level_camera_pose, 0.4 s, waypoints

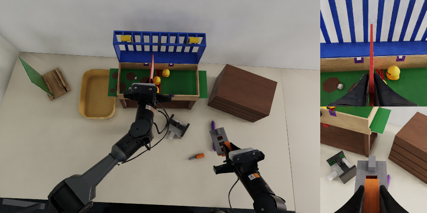R 258 727 66, -21 64 74, 96 0 28, 16. L -12 721 300, 9 42 90, 100 -2 -9, 4. Camera 1002, 3 96 28, 100 -3 0
R564682266479564574596500528016 L497680325509542590600498491004

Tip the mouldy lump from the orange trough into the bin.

R564682266480565573596500527000 L498680326502541591600497499000
